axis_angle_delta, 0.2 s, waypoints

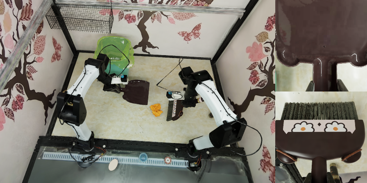R 215 -238 202, -3 -8 -100, 99 -16 -1, 21. L 298 149 186, -4 -55 -83, -100 7 0, 29. Camera -177 28 983, 51 1 -86, 5 -100 2

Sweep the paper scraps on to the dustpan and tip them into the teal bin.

right position: 0.0 0.0 0.0; rotation: -0.44 -0.28 -0.85 0.3; gripper: 0.0
left position: -0.3 -1.2 -9.2; rotation: 0.16 0.14 -0.98 11.8; gripper: 0.0
